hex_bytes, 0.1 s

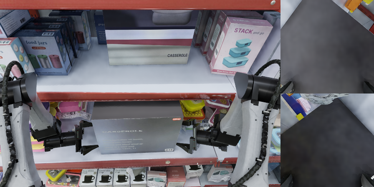R 176 657 440, -84 37 41, 3 78 -63, 93. L -186 655 427, 91 26 32, -1 -77 64, 93. Camera 428, 1 68 73, 100 -1 0

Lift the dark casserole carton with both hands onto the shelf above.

8008067FC8037F07FF0008007FD7FB800800800000
